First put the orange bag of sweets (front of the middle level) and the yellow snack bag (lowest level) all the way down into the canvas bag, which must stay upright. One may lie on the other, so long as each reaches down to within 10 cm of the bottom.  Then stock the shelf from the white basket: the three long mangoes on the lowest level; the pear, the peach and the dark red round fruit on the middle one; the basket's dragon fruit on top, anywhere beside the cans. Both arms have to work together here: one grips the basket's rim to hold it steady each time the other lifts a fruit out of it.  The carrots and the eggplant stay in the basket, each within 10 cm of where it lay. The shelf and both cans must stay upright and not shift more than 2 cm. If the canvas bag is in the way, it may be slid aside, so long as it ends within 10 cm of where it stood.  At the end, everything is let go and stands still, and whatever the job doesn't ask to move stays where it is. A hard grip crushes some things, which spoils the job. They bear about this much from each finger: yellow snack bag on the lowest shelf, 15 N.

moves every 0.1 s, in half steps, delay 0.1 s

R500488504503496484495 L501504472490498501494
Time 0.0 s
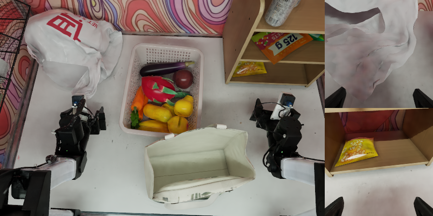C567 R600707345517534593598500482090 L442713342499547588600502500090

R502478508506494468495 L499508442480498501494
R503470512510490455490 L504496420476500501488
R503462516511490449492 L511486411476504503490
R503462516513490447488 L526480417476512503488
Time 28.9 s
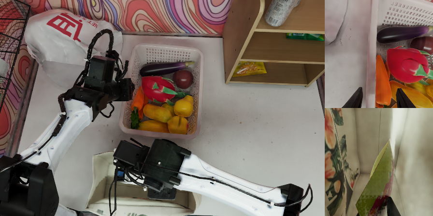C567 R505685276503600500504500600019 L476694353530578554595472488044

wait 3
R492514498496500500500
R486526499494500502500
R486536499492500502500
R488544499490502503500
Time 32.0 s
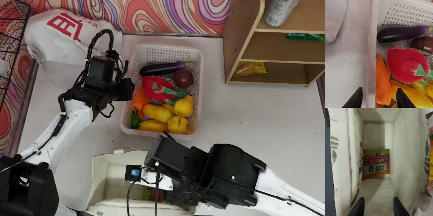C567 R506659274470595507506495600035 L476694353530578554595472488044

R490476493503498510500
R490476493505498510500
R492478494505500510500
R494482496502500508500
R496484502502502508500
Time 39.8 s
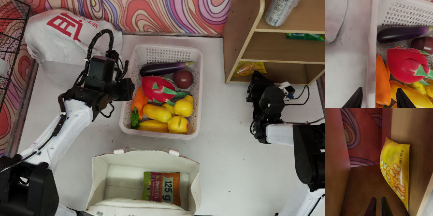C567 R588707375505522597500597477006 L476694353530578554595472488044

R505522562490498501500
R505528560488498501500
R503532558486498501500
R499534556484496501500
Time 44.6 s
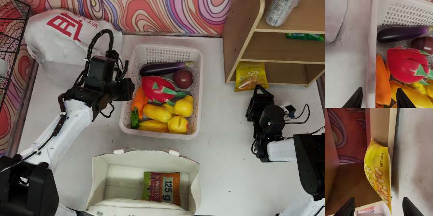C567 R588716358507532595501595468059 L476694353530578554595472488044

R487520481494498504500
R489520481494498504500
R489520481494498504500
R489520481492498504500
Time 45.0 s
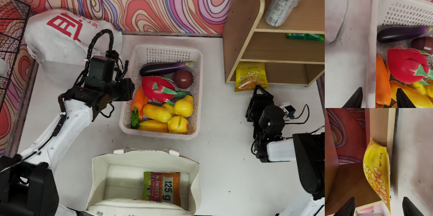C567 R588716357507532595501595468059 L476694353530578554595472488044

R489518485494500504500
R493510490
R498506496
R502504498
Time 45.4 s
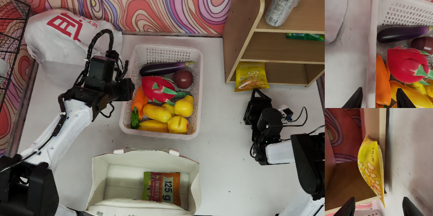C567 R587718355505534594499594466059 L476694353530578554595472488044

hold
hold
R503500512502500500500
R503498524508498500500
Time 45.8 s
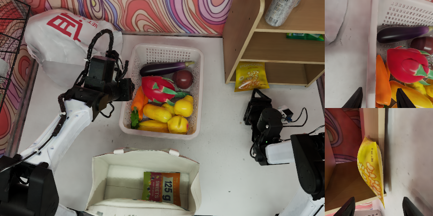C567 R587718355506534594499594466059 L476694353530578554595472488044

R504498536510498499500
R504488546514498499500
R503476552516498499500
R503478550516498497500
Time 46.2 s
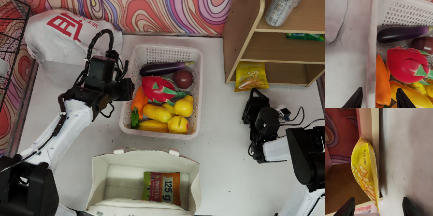C567 R587721358506534594499594466059 L476694353530578554595472488044

R505478550516498497500
R507478550516498497500
R507478550514498497500
R509478550514498497500
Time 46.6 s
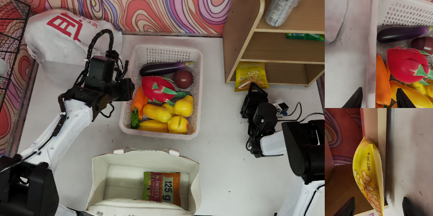C567 R586721364506529595499596471059 L476694353530578554595472488044

R507478550514498497500
R507476548514498497500
R506478536512496497495
R507480524508496496495
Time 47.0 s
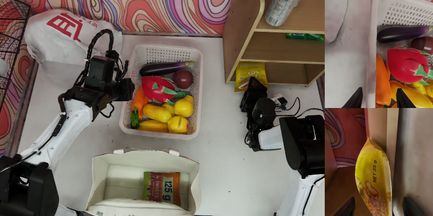C567 R587721370506525597498597475059 L476694353530578554595472488044

R507482518508496496495
R505480516508498496495
R505480516508498496495
R505480516508496498495
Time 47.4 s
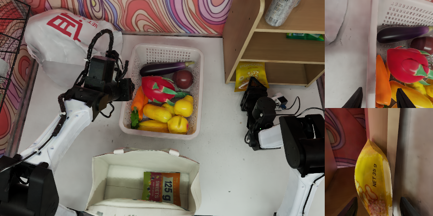C567 R587721370506525597499597475052 L476694353530578554595472488044

R503482514506496498495
R502488508504498498495
R498496504502498498495
R498496502500500500495
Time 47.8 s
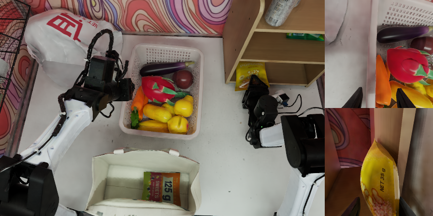C567 R588719372506523597500597477045 L476694353530578554595472488044

R498498502500500500495
R498496500500500500495
R498498500500500500495
R498498500500500500495
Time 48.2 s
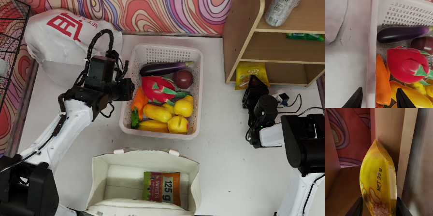C567 R588719372506522597500597478038 L476694353530578554595472488044

R498498500500500500495
R500498500500500500495
R500498500500500500495
R500498500500500500495
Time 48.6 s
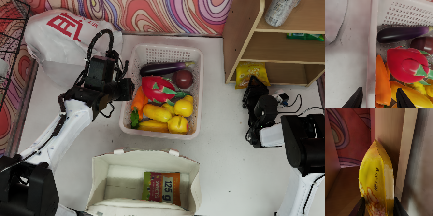C567 R588719372506522597500597478032 L476694353530578554595472488044

R500498500500500500495
R500498500500500500495
R500498500500500500495
R500498500500500500495
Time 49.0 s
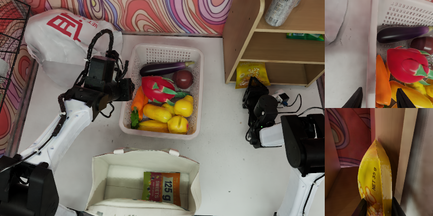C567 R588719372506522597500597478027 L476694353530578554595472488044

hold
hold
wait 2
R500500500500500500495
R500500500500500500508
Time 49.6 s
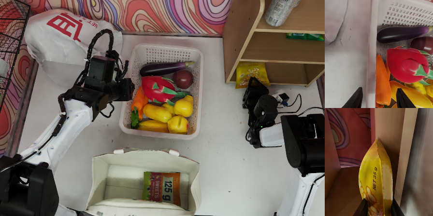C567 R588719372506522597500597478025 L476694353530578554595472488044

hold
R500498500500500500495
R500498500500500500495
R500498500500500500495
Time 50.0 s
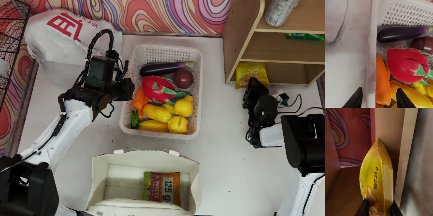C567 R588719372506522597500597478022 L476694353530578554595472488044

R500500500500500500495
R500500500500500500495
R500498500500500500495
R500500500500500500508
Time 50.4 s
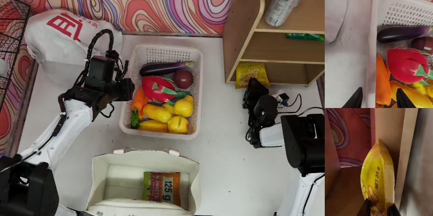C567 R588719372506522597500597478019 L476694353530578554595472488044

hold
R500492496
R499484490496500500500
R499474488
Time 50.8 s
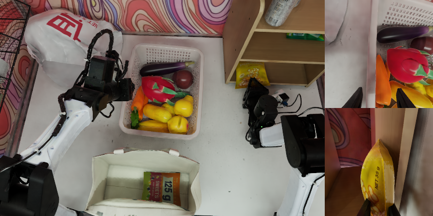C567 R588719372506523597500597477019 L476694353530578554595472488044

R499466484
R501464482500500500500
R501468478
R501486480
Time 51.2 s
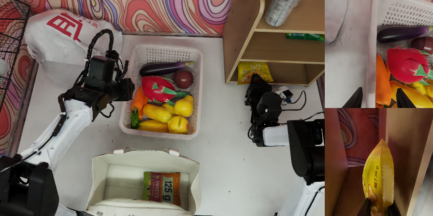C567 R588711372506521598500598479018 L476694353530578554595472488044

R499498484
R499510486
R501516486
R501514486
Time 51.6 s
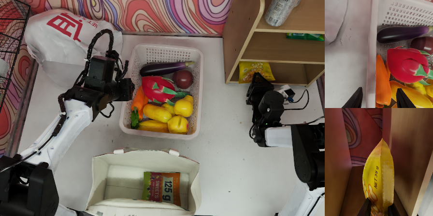C567 R588708372506521598500598479018 L476694353530578554595472488044

R501512488
R499506490
R500500496
R500496498
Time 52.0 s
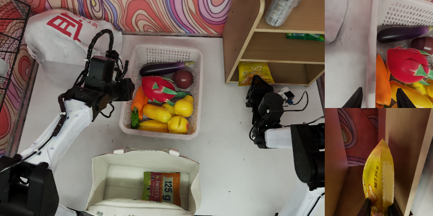C567 R588711370506523597500597477018 L476694353530578554595472488044

R502494500
R502496500
hold
hold
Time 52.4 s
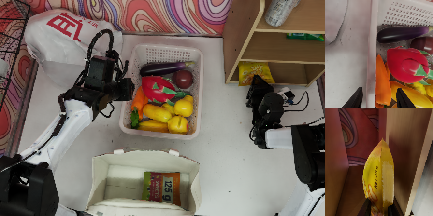C567 R588710370506523597500597477018 L476694353530578554595472488044

hold
R499492476504500502500
R499484452506502502500
R496480432506500500500
R494470430508500498500
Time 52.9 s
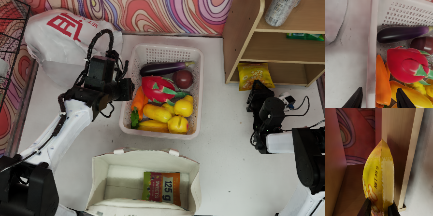C567 R588711364506525597501597475018 L476694353530578554595472488044

R488466431509496489500
R484466431507492484500
R482466433505488474500
R479462435504482470500
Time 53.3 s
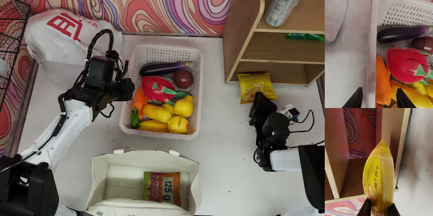C567 R587708351504525597506597475018 L476694353530578554595472488044

R467460438504476464500
R459468438500470462500
R451478440496466458500
R449484443494464458500
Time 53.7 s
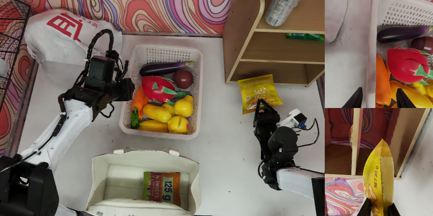C567 R584698340498518598524596483018 L476694353530578554595472488044

R447488443494464456500
R447492443492462456500
R445494443492462454500
R445494445492460454500
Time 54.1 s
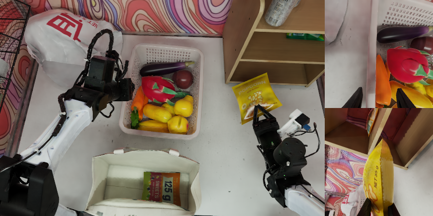C567 R577688332485515598545589494018 L476694353530578554595472488044

R445498445492460454500
R445496445492460454500
R445488447494460454500
R443474451498460456500
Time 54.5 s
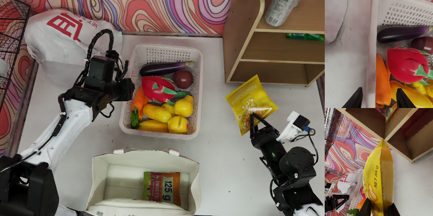C567 R570681322471516594563578506018 L476694353530578554595472488044

R446458455502462458500
R445454453502462458500
R449456453502462456500
R451456450502464456500
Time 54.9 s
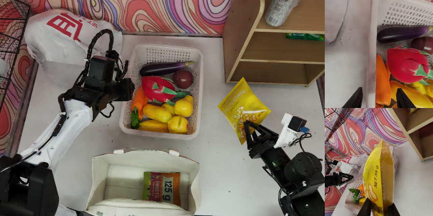C567 R563673315457518589574563523018 L476694353530578554595472488044

R453456450504464456500
R453456448504464458500
R455456448504464458500
R455456448504464456500
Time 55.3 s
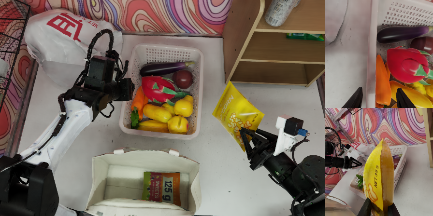C567 R556662307446521582580544541018 L476694353530578554595472488044

R457456448504466456500
R459458448504466456500
R461464452502468456500
R466468456502470454500
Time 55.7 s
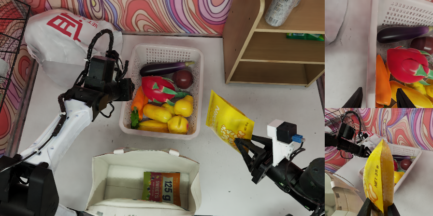C567 R549651297436527571576525559018 L476694353530578554595472488044

R466468458502472454500
R468468458502472454500
R470468458502472454500
R472470457504474454500
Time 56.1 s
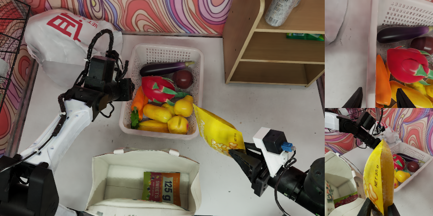C567 R542642289430537560567507574018 L476694353530578554595472488044

R472476457502474454500
R474480455501474452500
R474486457499474452500
R474490457499472452500
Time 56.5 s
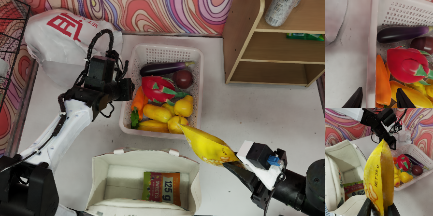C567 R534633280428550548550490586018 L476694353530578554595472488044

R476502457495472452500
R478508455495474450500
R480516455493474450500
R482520457493476452500
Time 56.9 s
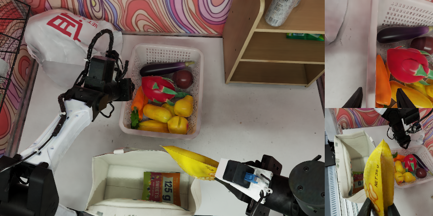C567 R529630273430561537534482592018 L476694353530578554595472488044

R490524470494484460500
R493522478494490470500
R495510486497494480500
R489504491497496486500
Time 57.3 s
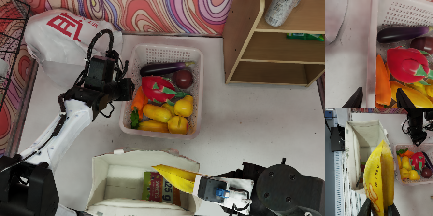C567 R525631268438573529520479596018 L476694353530578554595472488044

R484502495497496488500
R482506495497498488500
R480504495497498490500
R480504495497498490500
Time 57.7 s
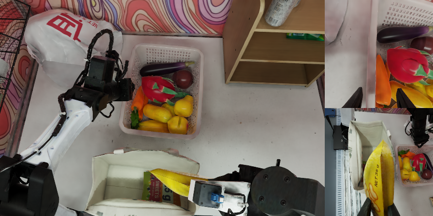C567 R523630267438574527516478596018 L476694353530578554595472488044

R484504497498498492500
R488508499498500492500
R494510500496502492500
R494510500496502492500
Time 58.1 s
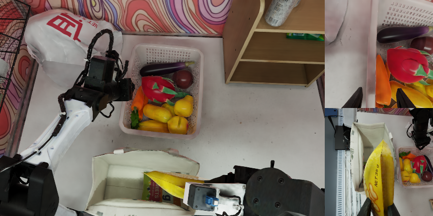C567 R522629266438574526514478597018 L476694353530578554595472488044

R494510500496502492500
R492510500496502494500
R492510500498502494500
R496506500
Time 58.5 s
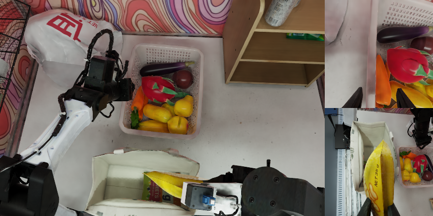C567 R521630266440576525514478597018 L476694353530578554595472488044

hold
hold
hold
hold
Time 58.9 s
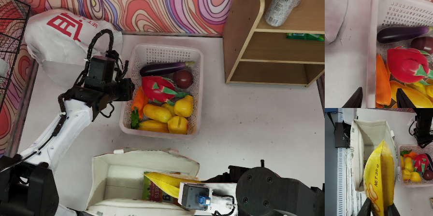C567 R521630266441577525514479597018 L476694353530578554595472488044

hold
hold
R482518507498498494500
R465536516497496486500
R449552523495494480500
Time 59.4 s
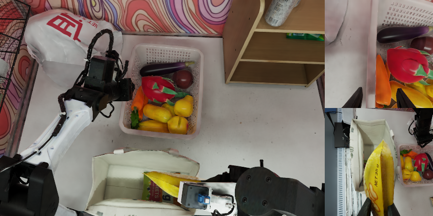C567 R520631267442577525514479597018 L476694353530578554595472488044

R443562527495494476500
R445562527495494478500
R451558527495494480500
R453556526495494482500
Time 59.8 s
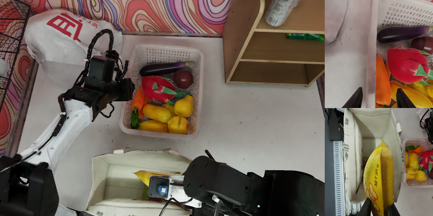C567 R511642270454586522510480598018 L476694353530578554595472488044

R453558526495494482500
R455564524493496482500
R457568524493498482500
R461570522493498482500
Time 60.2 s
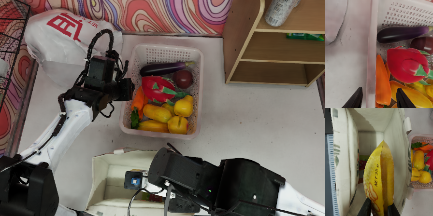C567 R504653274464591519507482598018 L476694353530578554595472488044

R465572522493500482500
R467576522495502482500
R471582522495504482500
R473588517495504482500
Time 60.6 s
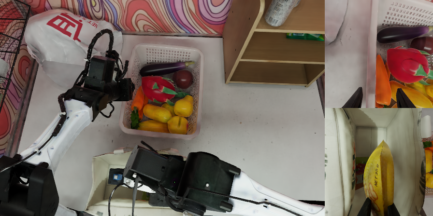C567 R498663276473595516506485599018 L476694353530578554595472488044

R477594515497506482500
R483598511497506482500
R486596507495504482500
R492586506495502484500
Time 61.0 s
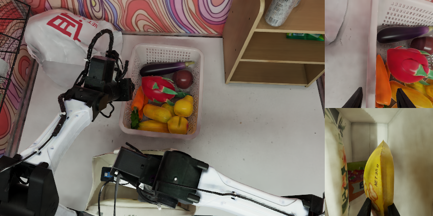C567 R494676278480597516507486599018 L476694353530578554595472488044

R494576504495502488500
R502568504493502488500
R510564503493502486500
R510550503493500488500
